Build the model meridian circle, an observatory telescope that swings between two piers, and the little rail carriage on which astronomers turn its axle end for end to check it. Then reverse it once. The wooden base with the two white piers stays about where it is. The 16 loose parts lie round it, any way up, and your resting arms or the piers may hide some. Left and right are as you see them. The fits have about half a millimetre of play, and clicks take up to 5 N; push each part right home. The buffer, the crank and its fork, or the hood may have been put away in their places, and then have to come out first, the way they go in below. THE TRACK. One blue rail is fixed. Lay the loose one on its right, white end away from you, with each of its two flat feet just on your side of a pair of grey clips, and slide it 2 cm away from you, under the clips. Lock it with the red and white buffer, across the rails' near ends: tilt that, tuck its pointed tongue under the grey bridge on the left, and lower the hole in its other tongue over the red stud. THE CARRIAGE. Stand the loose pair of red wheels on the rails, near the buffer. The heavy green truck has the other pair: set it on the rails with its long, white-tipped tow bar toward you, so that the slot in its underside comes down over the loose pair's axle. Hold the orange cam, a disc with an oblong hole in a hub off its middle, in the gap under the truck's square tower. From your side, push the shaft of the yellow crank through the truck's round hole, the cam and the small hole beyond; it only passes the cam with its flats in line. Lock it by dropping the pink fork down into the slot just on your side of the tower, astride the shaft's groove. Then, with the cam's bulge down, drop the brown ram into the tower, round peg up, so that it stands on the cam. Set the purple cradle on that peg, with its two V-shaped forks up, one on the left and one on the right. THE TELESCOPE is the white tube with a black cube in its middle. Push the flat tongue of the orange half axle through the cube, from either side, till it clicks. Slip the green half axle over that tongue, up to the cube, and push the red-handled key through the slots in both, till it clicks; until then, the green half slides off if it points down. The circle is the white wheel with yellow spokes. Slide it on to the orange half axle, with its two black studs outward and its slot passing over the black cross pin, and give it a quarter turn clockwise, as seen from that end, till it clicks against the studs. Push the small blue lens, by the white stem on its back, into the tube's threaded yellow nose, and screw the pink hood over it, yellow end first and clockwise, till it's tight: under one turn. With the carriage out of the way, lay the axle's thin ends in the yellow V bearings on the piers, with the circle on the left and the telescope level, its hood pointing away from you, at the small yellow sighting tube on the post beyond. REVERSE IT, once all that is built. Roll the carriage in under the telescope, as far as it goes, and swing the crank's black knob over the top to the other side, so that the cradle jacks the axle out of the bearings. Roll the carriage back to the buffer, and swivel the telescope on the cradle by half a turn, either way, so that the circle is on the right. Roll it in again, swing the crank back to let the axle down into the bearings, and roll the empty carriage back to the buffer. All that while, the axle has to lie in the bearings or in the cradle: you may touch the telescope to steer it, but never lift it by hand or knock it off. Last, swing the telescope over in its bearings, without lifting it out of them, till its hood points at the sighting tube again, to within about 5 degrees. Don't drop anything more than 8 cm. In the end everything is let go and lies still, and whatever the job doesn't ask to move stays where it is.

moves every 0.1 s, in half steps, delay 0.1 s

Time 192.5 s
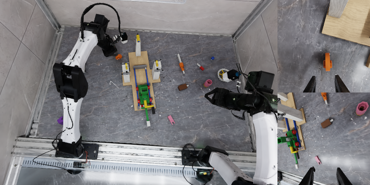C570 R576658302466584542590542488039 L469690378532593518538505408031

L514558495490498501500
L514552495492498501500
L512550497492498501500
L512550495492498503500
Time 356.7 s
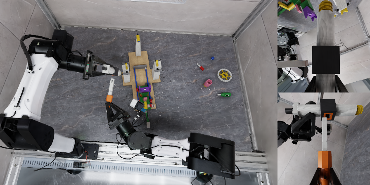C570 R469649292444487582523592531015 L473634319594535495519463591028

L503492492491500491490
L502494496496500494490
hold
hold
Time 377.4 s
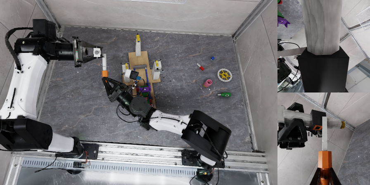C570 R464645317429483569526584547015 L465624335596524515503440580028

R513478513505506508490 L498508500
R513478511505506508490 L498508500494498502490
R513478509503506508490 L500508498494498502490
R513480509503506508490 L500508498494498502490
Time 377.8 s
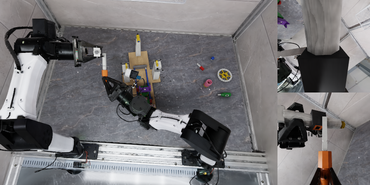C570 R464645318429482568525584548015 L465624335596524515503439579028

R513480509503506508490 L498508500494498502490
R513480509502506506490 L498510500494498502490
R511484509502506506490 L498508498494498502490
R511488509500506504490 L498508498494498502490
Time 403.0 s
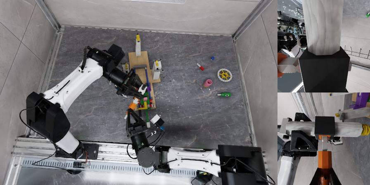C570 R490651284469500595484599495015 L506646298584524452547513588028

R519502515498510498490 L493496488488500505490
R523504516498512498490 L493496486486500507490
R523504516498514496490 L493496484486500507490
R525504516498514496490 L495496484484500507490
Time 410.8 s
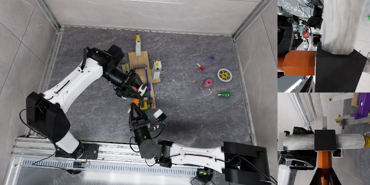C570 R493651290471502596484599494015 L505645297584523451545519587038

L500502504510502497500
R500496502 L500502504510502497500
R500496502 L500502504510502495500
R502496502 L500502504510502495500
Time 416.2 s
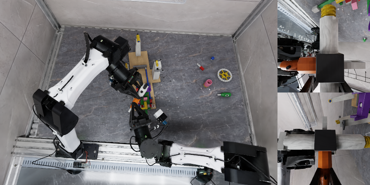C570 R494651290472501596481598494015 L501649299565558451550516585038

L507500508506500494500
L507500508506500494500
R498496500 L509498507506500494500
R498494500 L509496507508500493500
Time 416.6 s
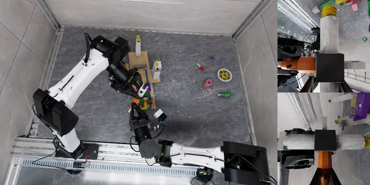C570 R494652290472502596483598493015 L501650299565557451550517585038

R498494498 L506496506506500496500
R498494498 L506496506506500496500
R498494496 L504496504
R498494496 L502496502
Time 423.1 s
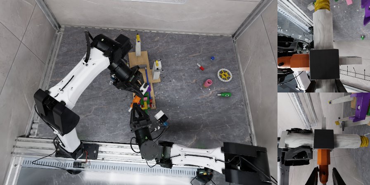C570 R495651288473501596482598494025 L504648301566558452550513586026

R569470479498504500519
R579474488498506496519
R581492506499510484510
R576512523498512472500
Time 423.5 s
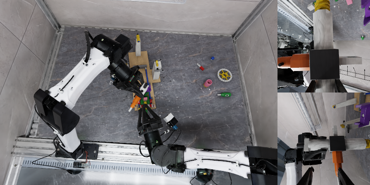C570 R505644286475499597476597494043 L504648301566558452550513586026

R561532536497514462500
R551538545495516456500
R539542543493514454500
R535542542493512454500
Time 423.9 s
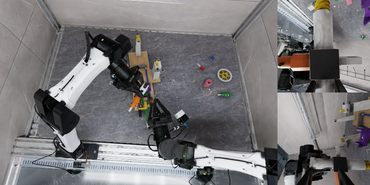C570 R516646292485503599486599495043 L504648301566558452550513586026

R533536542491512459500
R535530542491512461500
R535530542489512461500
R533528542487512463500
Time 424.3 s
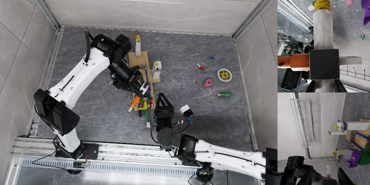C570 R523651299496509600502600491043 L504648301566558452550513586026

R533526540486512465500
R533526540486510465500
R537528538484510465500
R539530537484512465500
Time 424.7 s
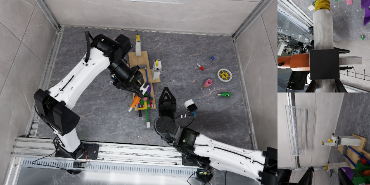C570 R530655307507514599516598485043 L504648301566558452550513586026

R541528535482512467500
R542528533480512469500
R546528531480512469500
R546528531478512471500
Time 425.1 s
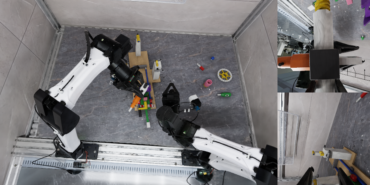C570 R538659313518521596526593475043 L504648301566558452550513586026

R550530527476512472500
R552530526476512472500
R554530522474512474500
R556530520474512474500
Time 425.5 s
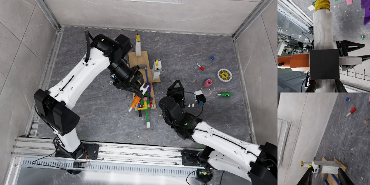C570 R547664318530528591534586463043 L504648301566558452550513586026

R557528516472512476500
R559528514472512476500
R559528510470512478500
R561530508470512478500
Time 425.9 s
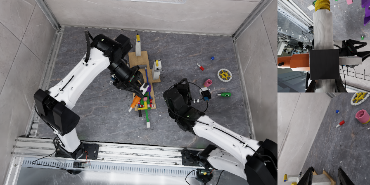C570 R557668321542534584538578450043 L504648301567558452550513586026

R562528504469512480500
R564528502469512482500
R564528498469512482500
R562528494467512484500
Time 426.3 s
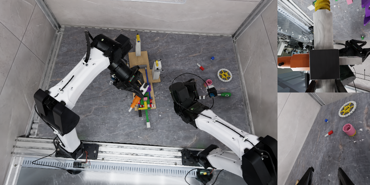C570 R568673323552541575538568437043 L504648301567558452550513586026

R561528490467514484500
R563526488467514486500
R565526483465514488500
R565526479465514488500
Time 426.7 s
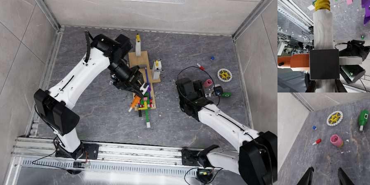C570 R579677322561548563534556424043 L504648301567558452550513586026

R562524476463514491500
R562524474463512493500
R562524470464514495500
R560524468464514495500
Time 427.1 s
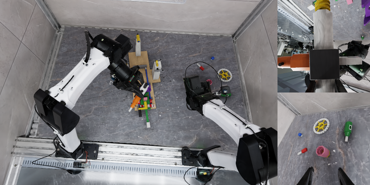C570 R590681320568554549527543414043 L504648301567558452550513586026

R556522466464514497500
R555522462462514497500
R555520458462514499500
R555520454462514499500
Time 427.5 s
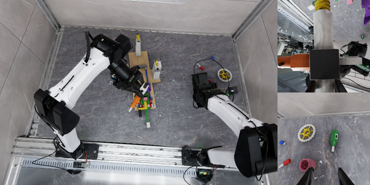C570 R600684316572560534518530406043 L504648301567558452550513586026

R553520452462514501500
R551518452462514503500
R547518459462514505500
R546520465462514507500
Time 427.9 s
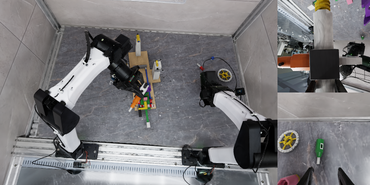C570 R609687310574565517508516402043 L504648301567558452550513586026

R532522494470510506500
R519522515476504504500
R508518526482500503500
R504512524486500501500
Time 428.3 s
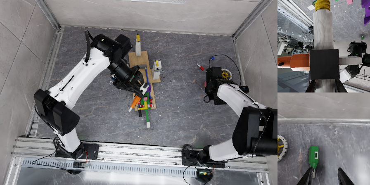C570 R615691312573568505502506400043 L504648301567558452550513586026

R503508518490500501500
R503508512490500499500
R501508508490500499500
R500504502492500499500
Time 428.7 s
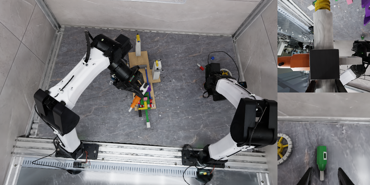C570 R615693317573569504502505400043 L504648301567558452550513586026

R502502502492500499500
R502502502494500498500
R500504506492500499500
R500506506492500499500
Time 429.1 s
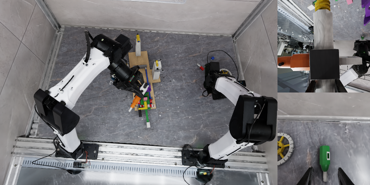C570 R615694319572569504502504400043 L504648301567558452550513586026

R502502504494500498500
R502498498494500498500
R502496494494500498500
R502496494494500498500
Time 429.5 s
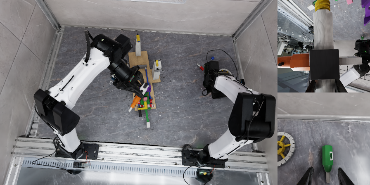C570 R615695320572569504502504400043 L504648301567558452550513586026

R502496494494500498500
R502496494494500498500
R502498494494500498500
R499500492494500498500
R499500492494500498500
R502500494
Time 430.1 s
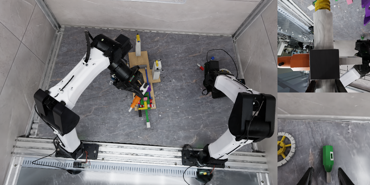C570 R615695320572569503502503400043 L504648301567558452550513586026

hold
hold
hold
R502500498501498510500
R502500498501498520500
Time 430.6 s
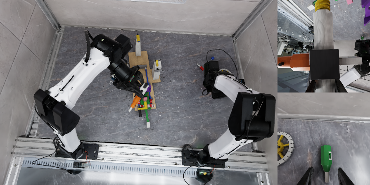C570 R616695319572569502502501400043 L504648301567558452550513586026

R502502496502498530500
R498498500505496536500
R492494505507496540500
R488490507509494539500
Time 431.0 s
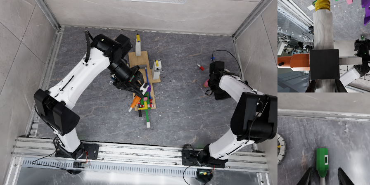C570 R618697317565576499501498400043 L504648301567558452550513586026

R491500509508494532500
R495510508508494522500
R497514510509494513500
R499516510509496509500
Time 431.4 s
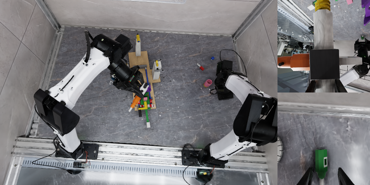C570 R619698317555583500501499400043 L504648301567558452550513586026

R499518510507496508500
R498524504505498508500
R498528502505498508500
R498530500503498508500
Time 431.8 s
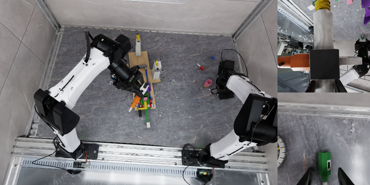C570 R620699319555584502502501400043 L504648301567558452550513586026

R498528500503498508500
R498524500502498506500
R494520500504498506500
R492518499502498506500
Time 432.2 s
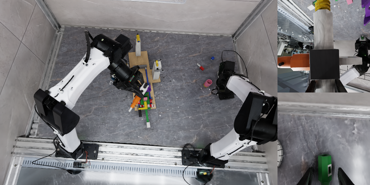C570 R621701319554584502502501400043 L504648301567558452550513586026

R492516499502498506500
R492514501502498506500
R492514499502498506466
R492512499502498506465
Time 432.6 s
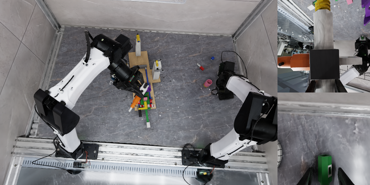C570 R621701319554584502502501400035 L504648301567558452550513586026

R494508500502498506482
R496506500502500504488
R496506500502500504488
R496506500502500504488
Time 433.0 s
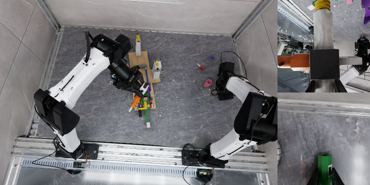C570 R621702318554584503503501400021 L504648301567558452550513586026

R496506500
R496506500
R496506500
R496506500
R496506500
R496506500
R496506500
R496506500
R496506500
R496506500
R496506500
R496506500
R496506500
R498492500500500502490 L500502494504506500490
R502478500500500498490 L497506486510510499490
R500464500500498498490 L494510478516516501490
R496452502500496500490 L490516473520520503490
R491434509500490500490 L486520469526524502490
R487416517502484500490 L480522469532524504490
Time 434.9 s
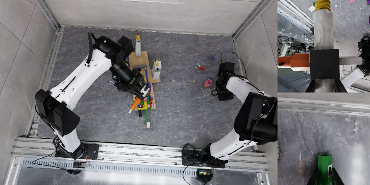C570 R620701317553585502504499400021 L504649298564558450555510583026

R482404525504476500490 L478522469534526504490
R476404526504472502490 L478522471536526503490
R467420522500468502490 L480524475536528503490
R463434523500464502490 L480528477536528503490
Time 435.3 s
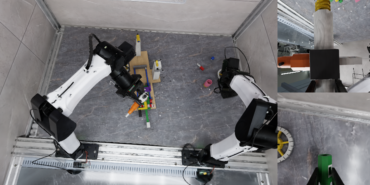C570 R619692320551586507513500401021 L503651293559564450564501577026

R463446521500462502490 L478528477536528503490
R463450523502462502490 L477530480538528503490
R464454525502462502490 L479526481538526503490
R461460523502462500490 L479526483536526503490
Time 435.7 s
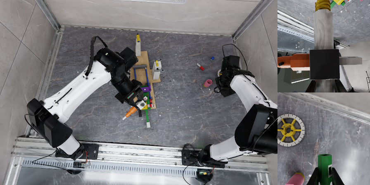C570 R614689322546588513530499405021 L501654288552570452573492568026

R461464523504462500490 L481524487534524504490
R461464523504462500490 L483524491530520504490
R461466523506462500490 L484522495528518504490
R461466523508462499490 L486518499526516502490
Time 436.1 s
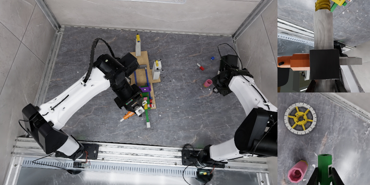C570 R609687324541589519547498412021 L499656285547575454579486559026

R461468523508462499490 L488514503522512502490
R461466523508462499490 L488512507518508503490
R462466527510462497490 L490510507514506503490
R460466525510460497490 L490510507512504503490
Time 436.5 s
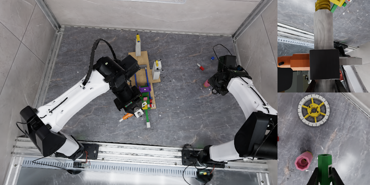C570 R604687326536590525561498421021 L499657284546577456582483555026

R460468525512460497490 L490510507512504503490
R460466525512462497490 L490510507512504503490
R460464525514462497490 L492506505510504503490
R458464527514462497490 L496504504508502501490
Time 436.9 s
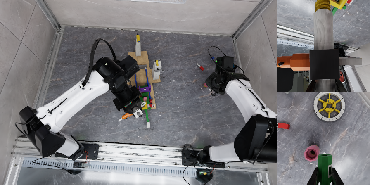C570 R599686327530590531575498433021 L498658284544579458582482554026

R458464525514460497490
R458462527514460497490
R458462525516462497490
R458462525516462495490
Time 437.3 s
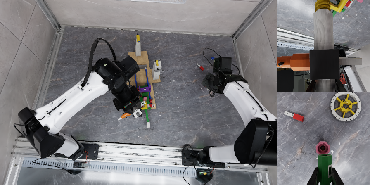C570 R593686329524590537585498448021 L498658285544581460583481553026

R458462523516462495490
R458460525518462495490
R458460523518462495490
R458458523518462495490
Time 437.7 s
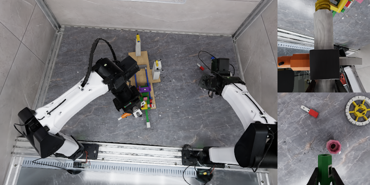C570 R588685330518589542593498464021 L498658285544581460583481553026

R458458523520460495490
R456458523520460497490
R455458521520462497490
R454456523520462495490
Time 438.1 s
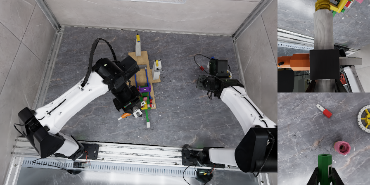C570 R583684330512587547598497481021 L498658285544581460583481553026

R453456521522462494490
R453456519522462494490
R455456519522462494490
R455454521522462494490
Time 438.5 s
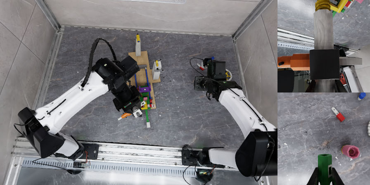C570 R578683331506586551600495498021 L498658285544581460583481553026

R453454519524462494490
R453454517524462494490
R453454515524462496490
R453452517524462496490
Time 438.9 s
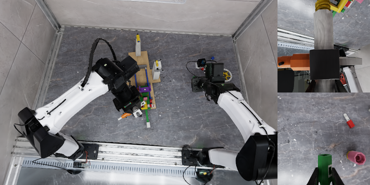C570 R573682331499584555599492515021 L498658285544581460583481553026

R463454517522472498490
R463456517522472498490
R465456514522474498490
R463456515522474498490
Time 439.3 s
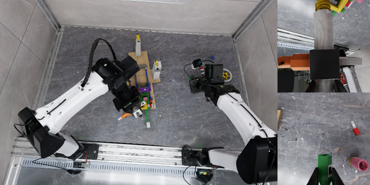C570 R569681331493582557596489527021 L498658285544581460583481553026

R463454515522476498490
R463454515522476498490
R465454512522476498490
R469456512522480498490
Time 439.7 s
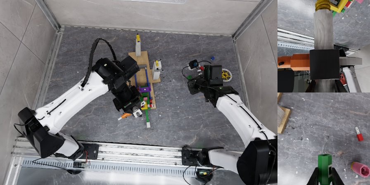C570 R566680331489580559592486537021 L498658285544581460583481553026

R475456514520484501490
R479458516518490503490
R481460515516492503490
R483460515516494503490
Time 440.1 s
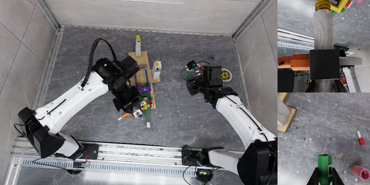C570 R564680331487579560589484542021 L498658285544581460583481553026

R483460515514496505490
R485464513512496505490
R491474511510498503490
R495484510506500502490
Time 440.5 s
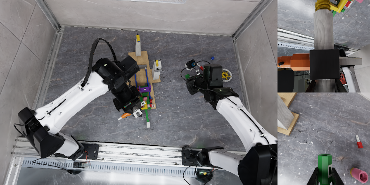C570 R563677331484576563589483543021 L498658285544581460583481553026

R499488508
R500492506
R500494504
R500492504
R500494504
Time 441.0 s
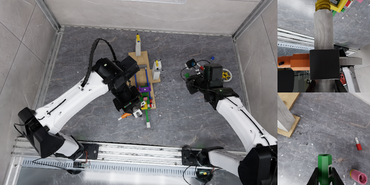C570 R562676332484575564589483543021 L498658285544580460583481553026

R500496502
hold
hold
hold
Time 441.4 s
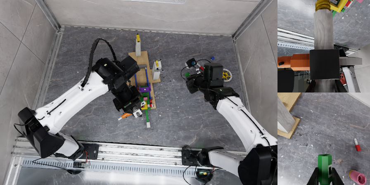C570 R562675333484575565589482543021 L498658285544580460583481553026

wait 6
R492498497504490496490
R482496495506482494490
R474492494509472491490
R469492492513468491490
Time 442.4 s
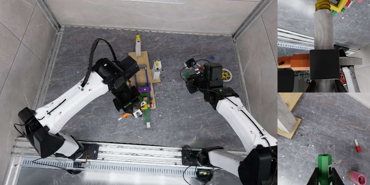C570 R561674332483574565587481545021 L498658285544580460583481553026

R465494490513464491490
R461498489513462491490
R461502485513462491490
R461504483513462489490
